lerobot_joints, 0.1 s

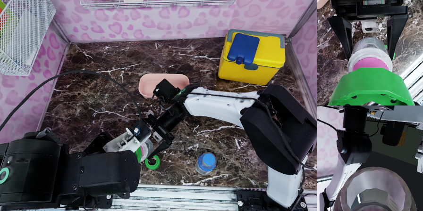R joints 47 116 75 -35 -80 94, 139 90 150, -70 70 -18, -68 -72 -15, 66. L joints -84 65 77 -85 -23 -31, 89 112 258, 41 -21 -89, -71 -68 -17, 68. Camera -4 -8 699, 46 9 -88, 4 -100 -8
{"right_j1.pos": 47.3, "right_j2.pos": 115.8, "right_j3.pos": 74.8, "right_j4.pos": -35.1, "right_j5.pos": -79.6, "right_j6.pos": 94.3, "right_grip.pos": 71, "left_j1.pos": -83.7, "left_j2.pos": 65.0, "left_j3.pos": 76.7, "left_j4.pos": -85.3, "left_j5.pos": -23.0, "left_j6.pos": -31.4, "left_grip.pos": 73}

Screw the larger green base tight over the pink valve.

{"right_j1.pos": 47.3, "right_j2.pos": 115.8, "right_j3.pos": 74.8, "right_j4.pos": -35.1, "right_j5.pos": -79.6, "right_j6.pos": 94.3, "right_grip.pos": 26, "left_j1.pos": -84.0, "left_j2.pos": 65.4, "left_j3.pos": 77.7, "left_j4.pos": -87.8, "left_j5.pos": -23.0, "left_j6.pos": -46.8, "left_grip.pos": 29}
